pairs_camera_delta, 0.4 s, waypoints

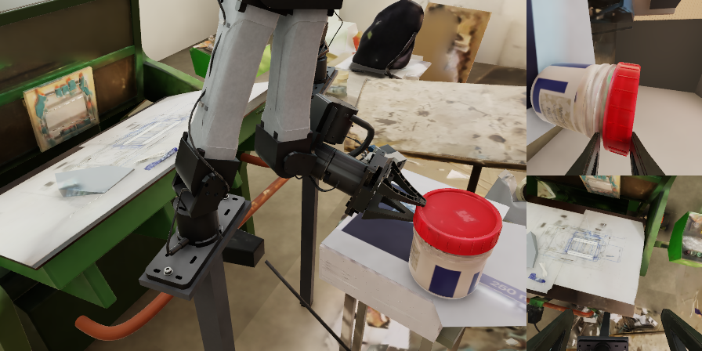R -120 -566 1059, -40 63 66, 35 -56 75, 92. L 230 49 644, 86 46 -23, 22 -73 -64, 32. Camera 559, -4 -82 -58

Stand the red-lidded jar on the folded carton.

R: position x=+0 y=+0 z=+0 | L: position x=-3 y=-33 z=-24 rotation rx=+0.3 ry=+0.7 rz=-0.4 grip=-21
